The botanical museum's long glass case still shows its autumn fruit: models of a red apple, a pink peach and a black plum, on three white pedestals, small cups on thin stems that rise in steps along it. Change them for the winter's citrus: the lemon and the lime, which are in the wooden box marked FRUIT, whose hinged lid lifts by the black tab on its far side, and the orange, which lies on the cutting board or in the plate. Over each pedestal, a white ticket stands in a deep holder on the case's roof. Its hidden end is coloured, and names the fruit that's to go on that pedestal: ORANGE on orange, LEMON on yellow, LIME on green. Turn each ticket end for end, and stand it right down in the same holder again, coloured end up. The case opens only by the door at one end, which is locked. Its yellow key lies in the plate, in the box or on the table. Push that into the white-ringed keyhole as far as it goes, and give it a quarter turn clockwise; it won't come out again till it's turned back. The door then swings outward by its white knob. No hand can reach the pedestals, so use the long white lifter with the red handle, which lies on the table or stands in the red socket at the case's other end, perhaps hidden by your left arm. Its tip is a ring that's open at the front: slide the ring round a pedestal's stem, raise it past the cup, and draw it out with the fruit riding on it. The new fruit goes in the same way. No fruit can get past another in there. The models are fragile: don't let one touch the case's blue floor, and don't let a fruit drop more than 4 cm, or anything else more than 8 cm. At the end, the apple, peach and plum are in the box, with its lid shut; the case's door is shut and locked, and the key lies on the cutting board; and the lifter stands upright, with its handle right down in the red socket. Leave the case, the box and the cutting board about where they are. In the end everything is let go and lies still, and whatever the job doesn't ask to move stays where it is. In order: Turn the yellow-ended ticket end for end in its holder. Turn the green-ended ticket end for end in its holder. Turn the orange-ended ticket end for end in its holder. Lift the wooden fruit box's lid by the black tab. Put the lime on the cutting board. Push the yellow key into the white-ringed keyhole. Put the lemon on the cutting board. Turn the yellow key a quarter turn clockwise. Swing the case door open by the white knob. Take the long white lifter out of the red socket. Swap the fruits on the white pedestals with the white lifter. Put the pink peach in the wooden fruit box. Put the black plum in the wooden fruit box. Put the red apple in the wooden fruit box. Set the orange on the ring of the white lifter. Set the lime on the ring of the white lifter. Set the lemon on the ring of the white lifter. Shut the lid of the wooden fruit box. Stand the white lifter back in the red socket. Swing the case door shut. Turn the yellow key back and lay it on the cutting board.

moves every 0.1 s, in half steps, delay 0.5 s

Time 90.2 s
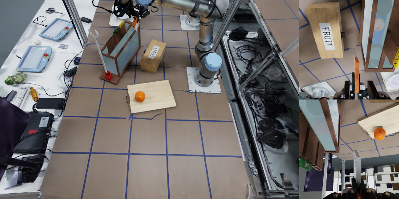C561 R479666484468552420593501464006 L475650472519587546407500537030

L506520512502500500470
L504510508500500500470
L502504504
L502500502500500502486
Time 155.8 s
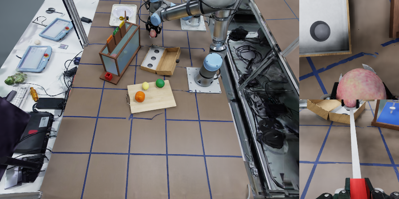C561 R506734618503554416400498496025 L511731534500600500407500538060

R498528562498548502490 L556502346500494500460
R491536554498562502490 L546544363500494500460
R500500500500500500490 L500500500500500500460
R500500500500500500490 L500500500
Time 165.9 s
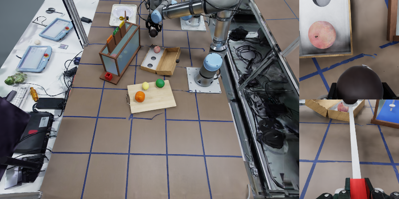C561 R506734618502556417400497496025 L511725532499600500407499537066

L501442474
R498500508500506500490 L504454430
R498498514502514500490 L503472392502498502490
R497496540504532500490 L508490346
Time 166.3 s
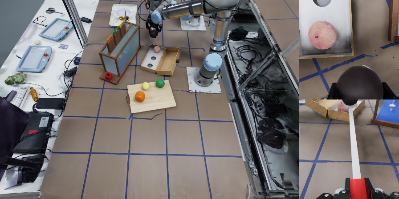C561 R506734618502556417400497496025 L511726532500600500407500537066

R496494562506546500490 L509502314502494502490
R489502552506560500490 L510514298502494502490
R485510536504570500490 L512524290500494502490
R484516514502562500490 L511558322
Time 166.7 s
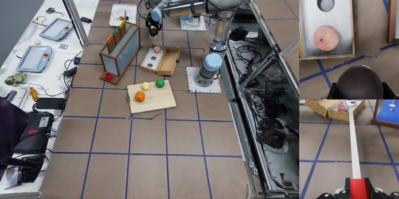C561 R506733618501556417400497497025 L511720528500600499407501537066

R484518496502550500490 L508590356
R488514492500534500490 L505594402
R492508492500520500490 L502588438
R496504494500510500490 L501562466
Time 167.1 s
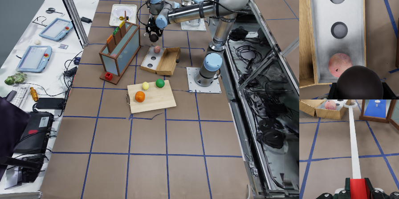C561 R505733624487558419401497514025 L512721508500600500407500535066

R498502498 L502540482
L500522492
L500510496
L500504498
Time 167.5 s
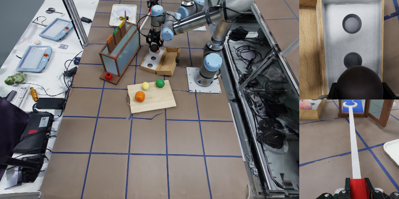C561 R503735625470559425406497535025 L513729489500600499406500534066

hold
hold
hold
hold
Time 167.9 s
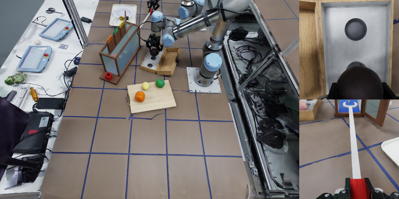C561 R503735624468559426408497538025 L513735486500600499406500534066

R500500484498500500490 L500510500
R499502466496500502490 L500520500
R482502422 L500538500
R465500385 L500552500
R446500345498502500490 L500550502
R435498316 L500544502
R426498296 L500530502
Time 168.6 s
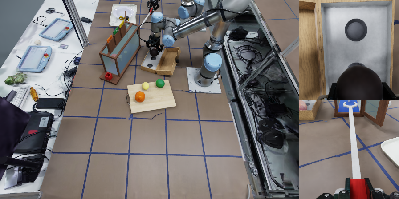C561 R503736624468559426408497538025 L513736486499600499406500534066

R424500284 L500518500
R424498278498502500490 L500510500502500498521
R424498274 L500504500502500498521
R424498274 L500500500502500498521
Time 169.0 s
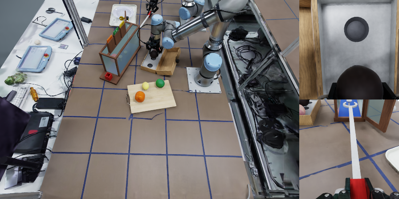C561 R499736612467558425408497539025 L513741486499600499406499534066

R424498272 L502498500500500498521
R426496278498502502490 L502480502500500500514
R428498284 L500462502
R437498310 L500424502
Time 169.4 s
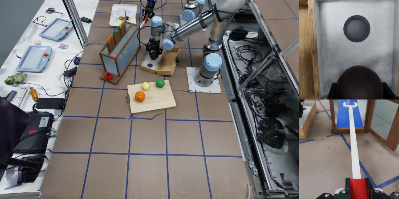C561 R489736588466558426408497540025 L513744486499600500406500534066

R443500335 L498390502
R457500373 L498390500
R465500401 L500398500
R476500435 L500428500
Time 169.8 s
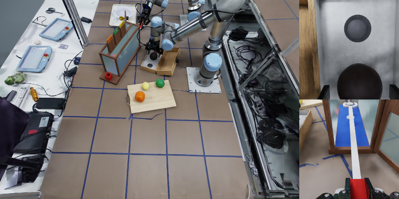C561 R480736561466558426408498540025 L513744486500600500406500534086

R485502460 L500452500
R491502478 L500472500
R496502488 L500484500
R498502494 L500492500
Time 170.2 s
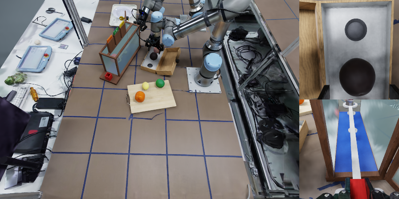C561 R473736541465557426409497541025 L513733486500600500406500534086

L500494500
hold
hold
hold
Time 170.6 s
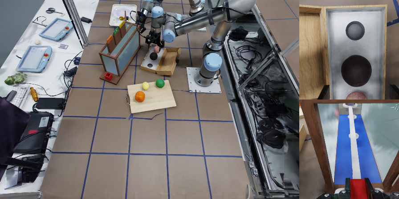C561 R471735535465557426409497541025 L513727486500600500406500534086

hold
hold
hold
R496492502 L492484504
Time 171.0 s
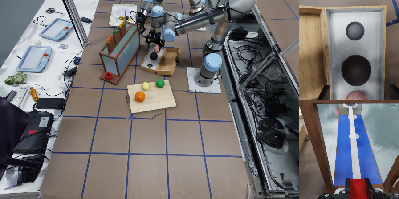C561 R470736535465557426409497541025 L513726486500600500406500534086

R492484504 L486468506
R494472504 L471424523
R496458502 L459384537
R502450512498502502490 L464378583
R507448520496502502490 L473382625
R519464549 L493414670500504498500
R532484573494500502490 L510444704
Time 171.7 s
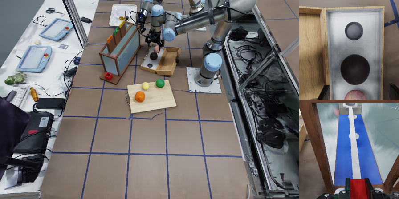C561 R470736535465557426409497541025 L512724486500600500406500534086

R547494613 L520464708500506498500
R558498640 L524476703
R567498668 L521484666
R575496686 L518488630
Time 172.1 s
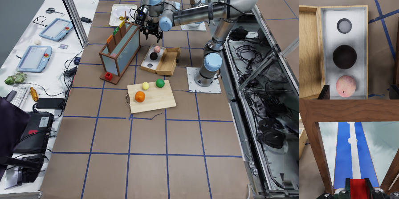C561 R470730536465556425409497541025 L508710495499600500406499534086

R579494696 L510494586
R582494702498498500490 L507498550
R584494704 L503500526
R584494704 L502502512
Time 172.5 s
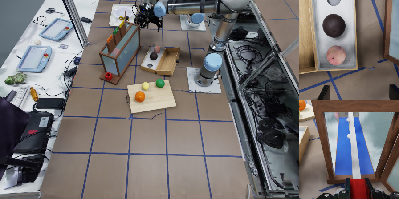C561 R475729548465555424409497541025 L509704518500600500407500536086

R586494704 L500502506
R586494704 L500504504
R586492704
R584490706
